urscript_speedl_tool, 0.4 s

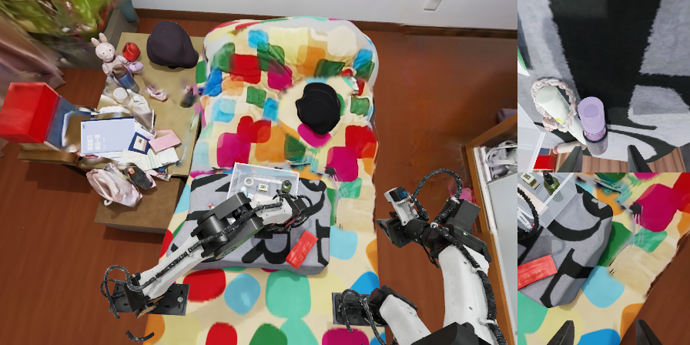R 377 751 194, -27 82 51, 89 1 46, 45. L -8 969 220, -45 89 6, 0 7 -100, 34. Camera 1016, 1 91 41, 100 -1 0

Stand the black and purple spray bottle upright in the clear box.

speedl(in_tool([0.000, 0.000, 0.000, 0.00, 0.00, 0.00]), a=5) # right
rq_move(131) # right
speedl(in_tool([-0.007, -0.015, 0.013, -0.02, -0.01, -0.05]), a=5) # left
rq_move(165) # left
